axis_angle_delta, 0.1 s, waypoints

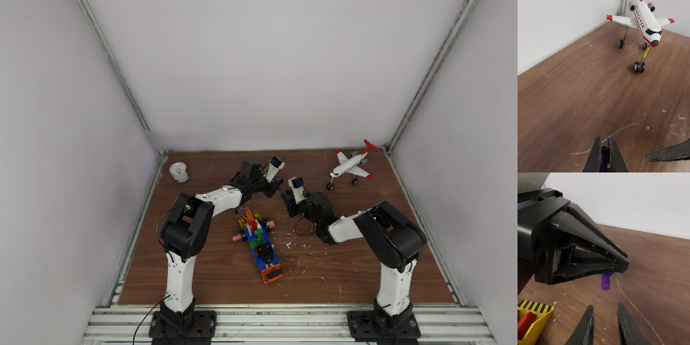R 423 -36 93, 76 58 -28, 58 -81 -11, 25. L 477 -15 112, 50 -72 -48, -81 -58 4, 8. Camera -110 37 879, 64 3 -77, 1 -100 -4

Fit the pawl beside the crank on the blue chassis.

right position: 0.0 0.0 0.1; rotation: 0.64 0.18 0.74 0.6; gripper: 2.5
left position: -0.1 0.0 -0.3; rotation: 0.36 0.35 -0.87 0.4; gripper: 0.4
